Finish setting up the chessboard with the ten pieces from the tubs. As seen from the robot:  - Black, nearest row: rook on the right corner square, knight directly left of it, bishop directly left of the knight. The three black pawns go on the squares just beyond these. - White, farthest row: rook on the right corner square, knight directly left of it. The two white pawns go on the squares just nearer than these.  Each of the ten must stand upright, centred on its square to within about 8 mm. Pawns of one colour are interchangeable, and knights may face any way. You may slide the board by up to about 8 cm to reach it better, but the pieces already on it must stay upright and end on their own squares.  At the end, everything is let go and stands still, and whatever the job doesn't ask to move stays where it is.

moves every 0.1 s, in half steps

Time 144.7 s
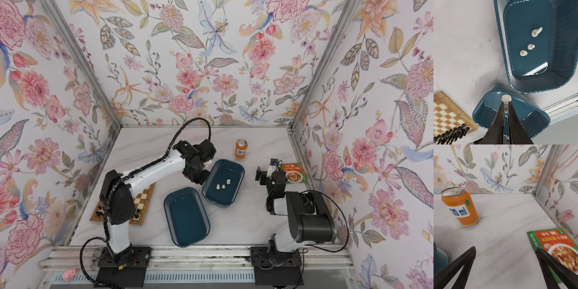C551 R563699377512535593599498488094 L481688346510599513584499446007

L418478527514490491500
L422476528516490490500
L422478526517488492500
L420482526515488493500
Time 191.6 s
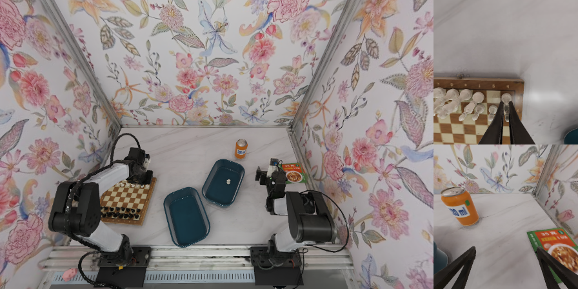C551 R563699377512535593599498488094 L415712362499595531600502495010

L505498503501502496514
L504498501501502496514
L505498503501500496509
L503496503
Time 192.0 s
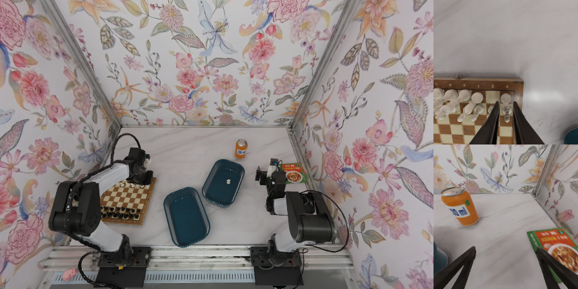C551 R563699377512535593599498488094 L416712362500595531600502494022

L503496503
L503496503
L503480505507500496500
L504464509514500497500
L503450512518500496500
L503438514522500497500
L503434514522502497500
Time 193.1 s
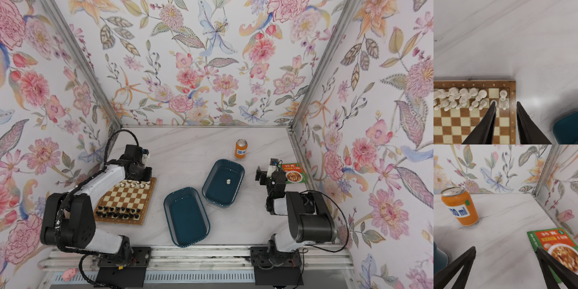C551 R563699377512535593599498488094 L419701364503591541599502489033

L569452507508530498500
L575458506508534498500
L569460505508532498500
L577464507507536496500
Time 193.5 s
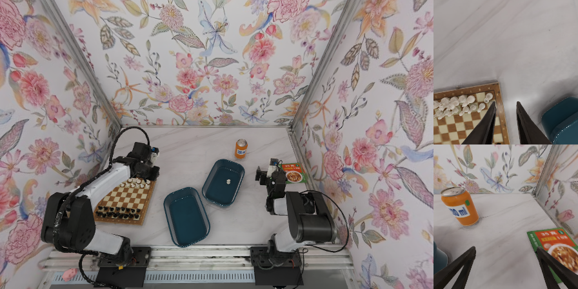C551 R563699377512535593599498488094 L428698363509591541597502476033

L583470506505538497500
L575474506506534499500
L583478506505536497500
L585480505505538497500
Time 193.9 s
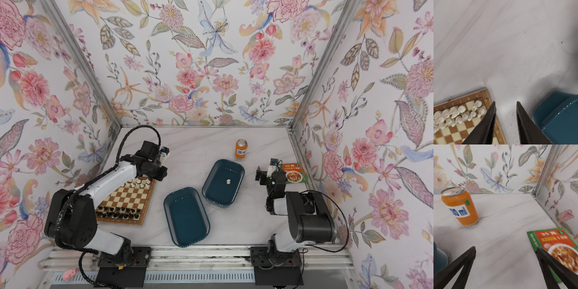C551 R563699377512535593599498488094 L439696362516590540591502458033

L579478507505534497500
L585478505505536497500
L590478507505536497500
L585478505505534497500
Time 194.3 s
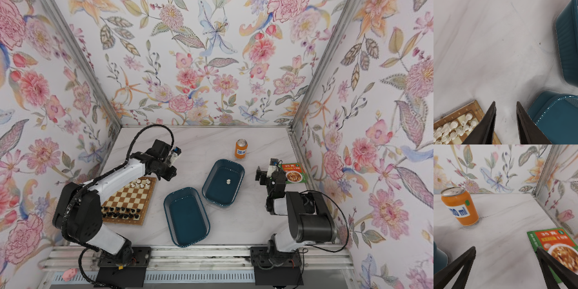C551 R563699377512535593599498488094 L449696362522590537584502445033

L591478504505536497500
L591478502505536497500
L591478504505536495500
L595478501505536495500
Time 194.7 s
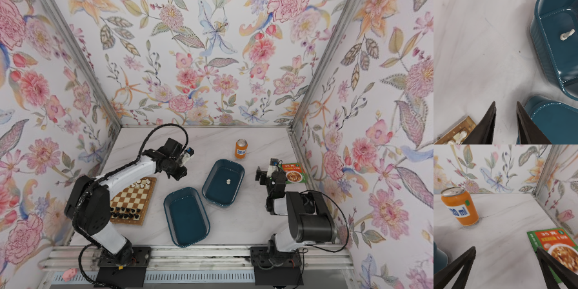C551 R563699377512535593599498488094 L463695362529590533571503430033

L597480501505536495500
L598478499505536495500
L600478498505536495500
L600478498503536495500
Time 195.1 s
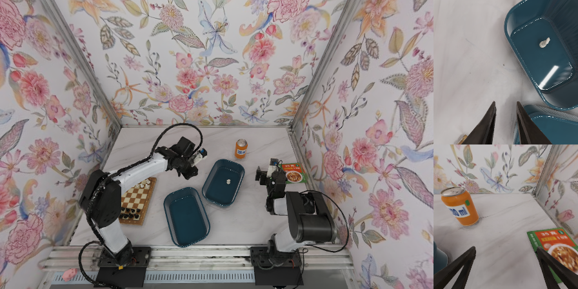C551 R563699377512535593599498488094 L474695362533590529560504420033

L600478498503536495500
L600480496503534495500
L599482492501534496500
L598484490501532496500
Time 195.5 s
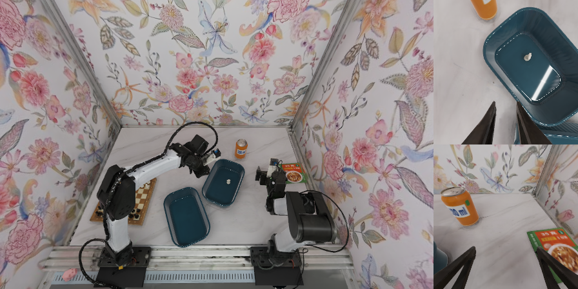C551 R563699377512535593599498488094 L490694363539589524545504411033

L598488490501530496495
L598492488501526496495
L596494489499524496500
L594504489499520496500
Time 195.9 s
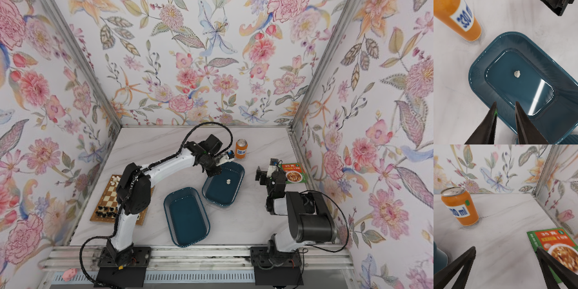C551 R563699377512535593599498488094 L504696363542589520534505406029

L586512489499518496500
L573518488499514496500
L553508488499512496500
L537508490499508496500
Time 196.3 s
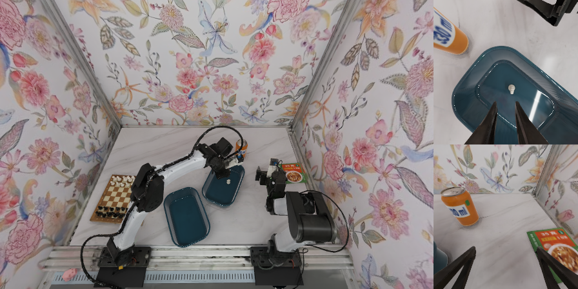C551 R563699377512535593599498488094 L513701362542589517529504404029

L527508492499506496500
L525510494499506496500
L527512494501506496500
L530508495501506494500
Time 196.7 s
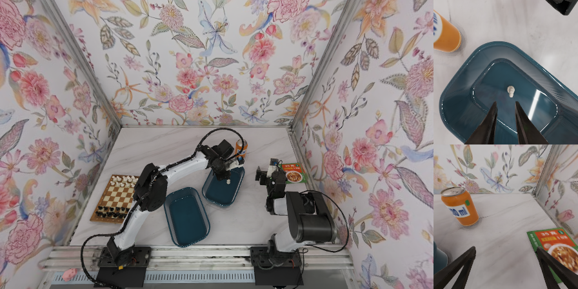C551 R563699377512535593599498488094 L513705362540590515529503404029

L528502496503506493500
L526500496503506493500
L523502495501506494500
L521506493499506496500
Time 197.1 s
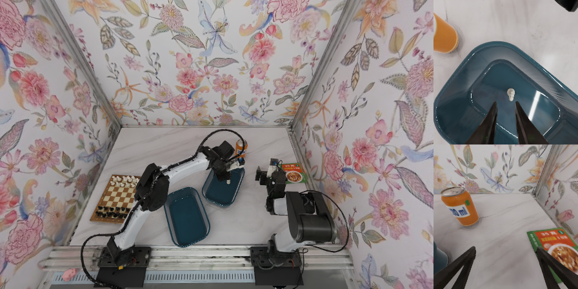C551 R563699377512535593599498488094 L514707362540591515528503404029

L521504493499506496500
L521498493501504496500
L521488493503504493500
L523482495502504491500
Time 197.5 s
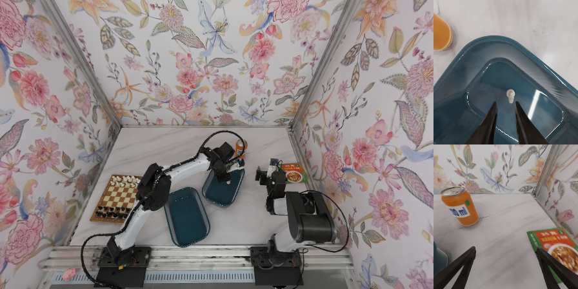C551 R563699377512535593599498488094 L514709362539591514528502404029

L521482495503504493500
L519482494503504493500
L519482494503504493500
L519482494503504493500
L519484494503504493500
L519482494503504493500
L518484496503504493500
L516484497501504494500
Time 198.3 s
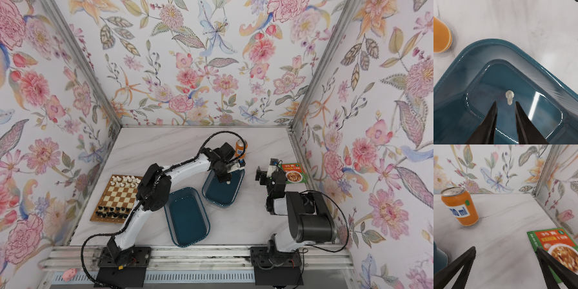C551 R563699377512535593599498488094 L515709362539591514528503404029

L516484497501504494500
L514484497501504494500
L514484497501504494500
L514484497501504494500
L514484499503502493500
L514484499503502495500
L514484499503502495500
L512486497
L512484497
L512484497
L512486497
L512486497
L512486497
L512484497
L511490495501502496500
L511494493500504498500
L510504492
L508514492498504500500
L508518490
L506524490496502501500
L506524490496502501500
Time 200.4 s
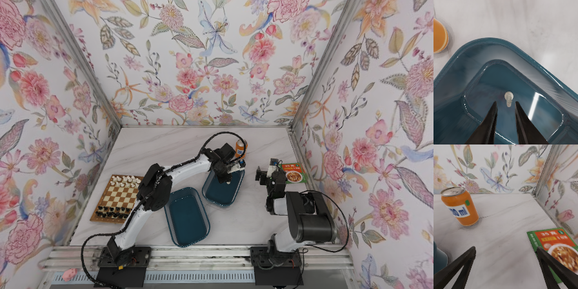C551 R563699377512535593599498488094 L515710361540591513527502404029

L506524490495502503500
L506528488495502503500
L504526489495502503500
L506516490
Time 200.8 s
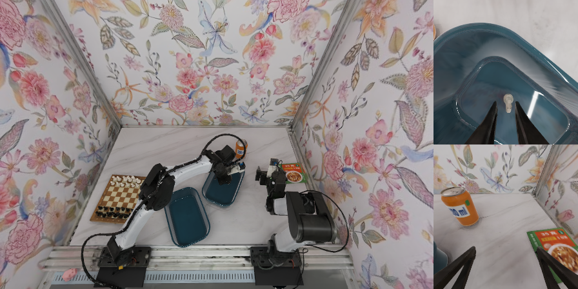C551 R563699377512535593599498488094 L515715361537592511527501404029

L506506492
L506504492
L506504492
L506504492
L506504492
L506504492
L506504492
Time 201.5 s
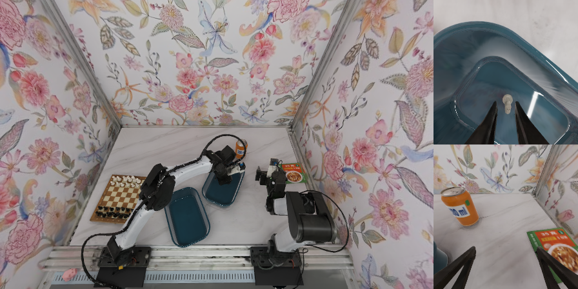C551 R563699377512535593599498488094 L515715360537592511527501404029

L505504495
L503502497
L503500497
L503500497
L503500497
L503500497
L503500497
L503500497
L503500497
L503500497
hold
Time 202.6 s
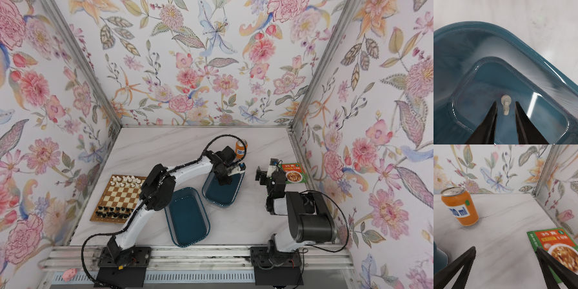C551 R563699377512535593599498488094 L515715360537592510526500404029

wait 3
L500500500500500500495
L500500500500500500495
L500500500500500500494
L500500502500500500494
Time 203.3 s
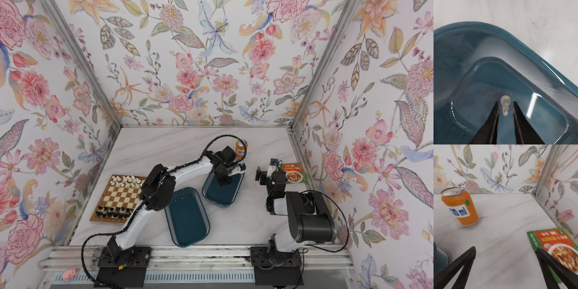C551 R563699377512535593599498488094 L515715360538592510526500403023

L500500500500500500494
L500500502500500500494
L502498502500500500494
L502498502500500500494
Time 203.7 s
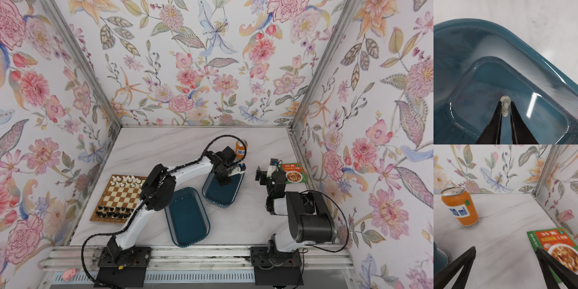C551 R563699377512535593599498488094 L515716360537592510526500403013

L502496502500500500495
L502492502502500498495
L502492502502500498495
L502492502502500498495
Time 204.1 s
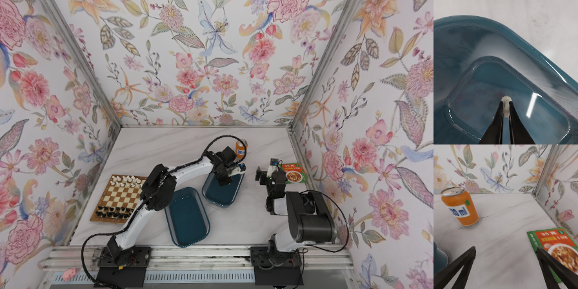C551 R563699377512535593599498488094 L515716360537592509526499403010

L500492502502500500495
L500492502502500500507
L502476502503500497500
L503462503505500495500
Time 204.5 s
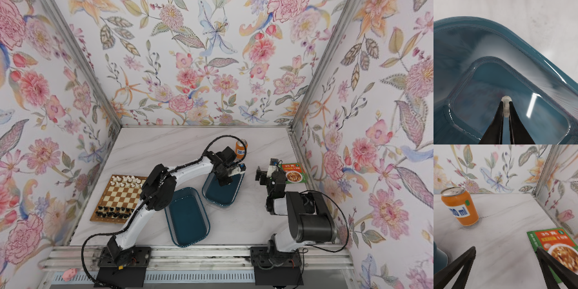C551 R563699377512535593599498488094 L515716360537592510526499403009

L505446505506500492500
L506432507510500490500
L508416508511500487500
L508402508513500485500
L508390508515500484500
L506386509513500485500
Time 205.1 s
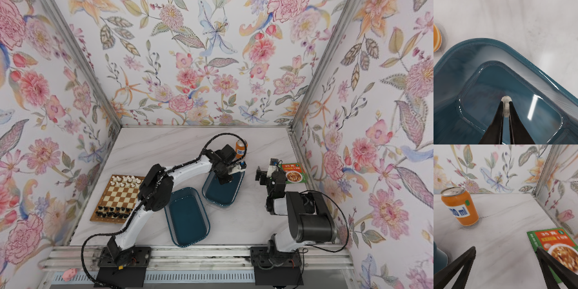C551 R563699377512535593599498488094 L516711360540591512526501403009

L492372510511496487500
L480358511508492490500
L443352509506484492500
L413350505506478492500
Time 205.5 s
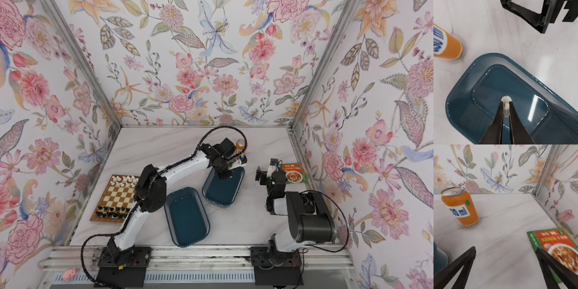C551 R563699377512535593599498488094 L515697360543589515527503404009

L417384506505478495500
L410420510503476497500
L410458508502474500500
L396478503500472502500
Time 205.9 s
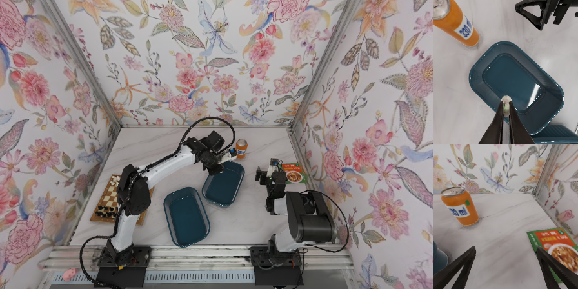C551 R563699377512535593599498488094 L503689359542589517536501407009

L394470511504470499500
L398458521511468493500
L400456522515468493500
L400466520513466495500
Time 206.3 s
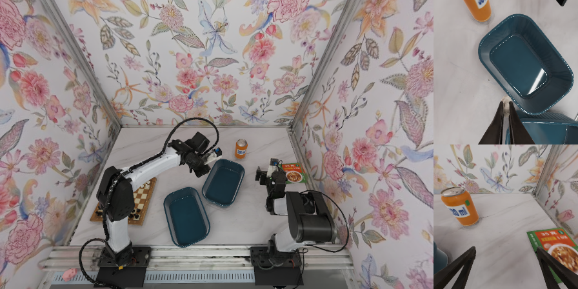C551 R563699377512535593599498488094 L489689359539590520546500411009

L402472522513466495500
L400476522511464495500
L400478520512464497500
L398478519512462497500
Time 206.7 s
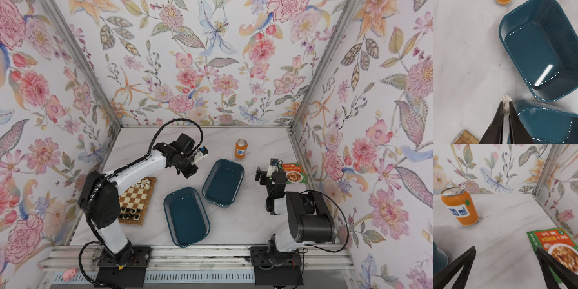C551 R563699377512535593599498488094 L474690360535590526561500420009

L399478516512464497500
L397480517512462497500
L397482517512460497500
L397484515512460499500
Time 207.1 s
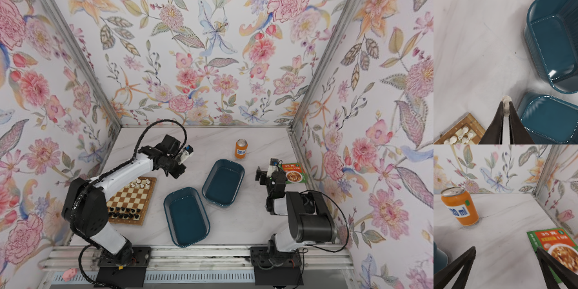C551 R563699377512535593599498488094 L460691361530590532573500432009

L396486513512460499500
L396486513510458500500
L401486514510460500500
L400488512511458502500
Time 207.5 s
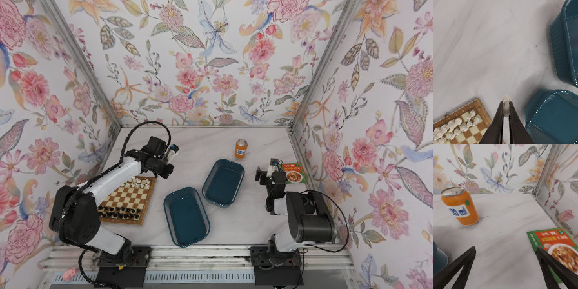C551 R563699377512535593599498488094 L446692362524590537584500446009

L398490511511458502500
L403490507511460502500
L401492508511460502500
L401496508509460502500
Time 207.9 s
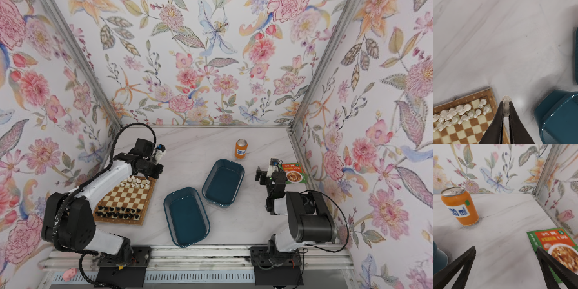C551 R563699377512535593599498488094 L433693363517589541593500462009

L399498506509460502500
L399504506509462504500
L403506505509464504500
L411506506509468504500
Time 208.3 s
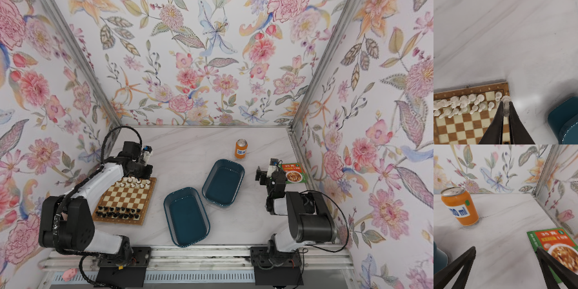C551 R563699377512535593599498488094 L421697364511590543597499477009

L434500507512476506500
L450506507510482506500
L462512504507486505500
L462514504507486505500
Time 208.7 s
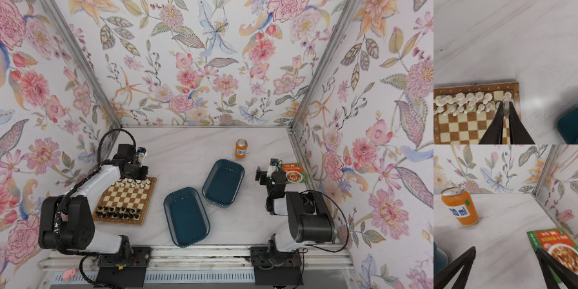C551 R563699377512535593599498488094 L414700365507589545599500485009

L464516504505486505500
L470514505503488505500
L474514504501490504500
L476516501499490504500
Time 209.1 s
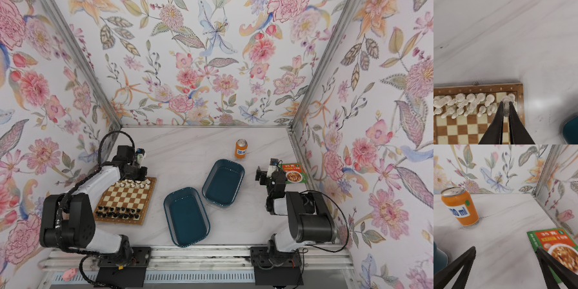C551 R563699377512535593599498488094 L413702365506589545599500487009

L477518499497490505500
L481518496497492505500
L481514496497492505500
L481508496499492504500
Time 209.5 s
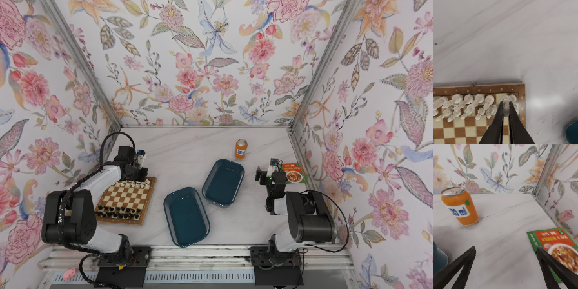C551 R563699377512535593599498488094 L412705365506590542599499488009

L481504498501492504500
L481500498501492506500
L481500498501492506500
L481500496501492506500
L481500496501492504500
L481500498501492504500
L481500496501492504500
L481500496501492506500
L481500496501492506500
L481500498501492506500
L481500498501492504500
L481500498501492504500
L481500498501492504500
L481500498501492506500
L481500498501492506500
L483500498501492504500
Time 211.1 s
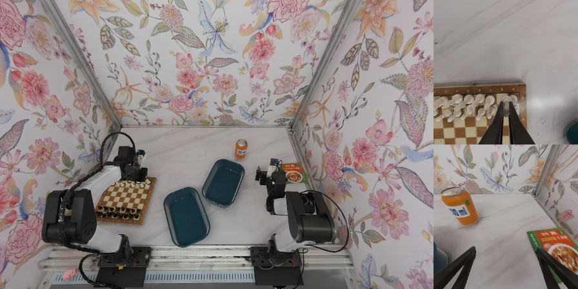C551 R563699377512535593599498488094 L412705365505590542599500488009

L485500497501494504500
L485500497501494504500
L487500497501494504500
L487500497501494504500
L487500497501494504500
L487500497501494504500
L487500497501496504500
L489498498
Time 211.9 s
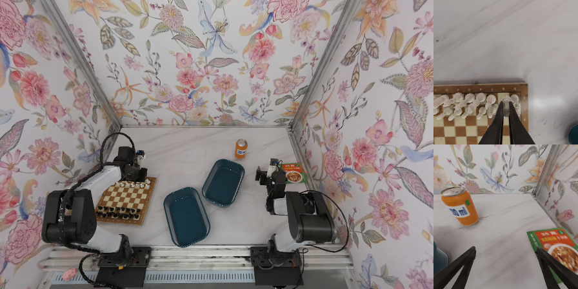C551 R563699377512535593599498488094 L411706365504591542599500490009

L492496500
L494496501
L494496501
L496496501
L496496501
L496496501
L496496501
L496496501
L493508497498498500500
L491516496496496499500
L492522494492496500500
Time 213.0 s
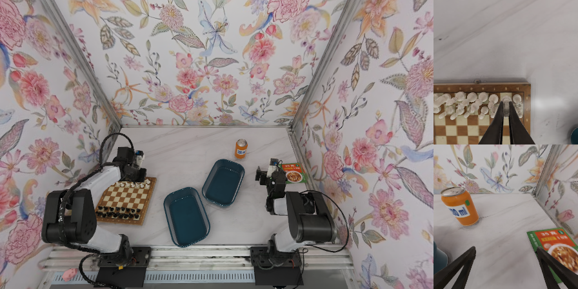C551 R563699377512535593599498488094 L410706365503591542600501491009

L494524493492498500500
L499524494492500500500
L499522494492500500500
L499524494492500500500
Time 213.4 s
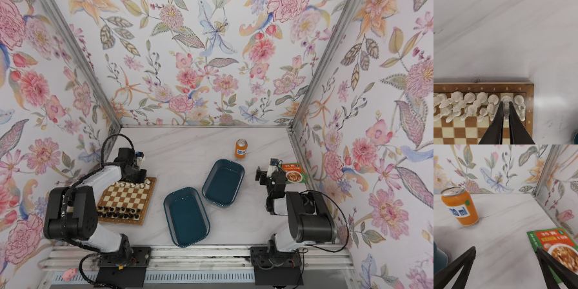C551 R563699377512535593599498488094 L409709364502592539600501492009

L501526494492500500500
L499520494492500500500
L499514496
L499510496
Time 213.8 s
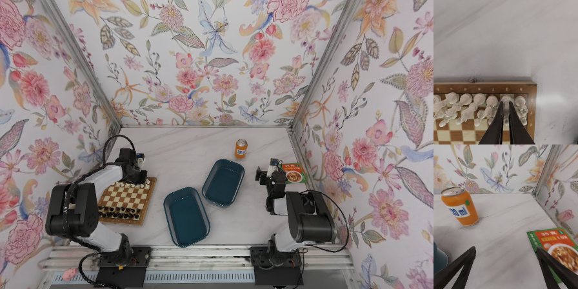C551 R563699377512535593599498488094 L409712364503593536600500492009

L500506498
L500504498
L500506498
L500504498
L500506498
L500504498
L500506498
L500504498
L500504498
L500504498
L500504498
L500504498
L500504498
hold
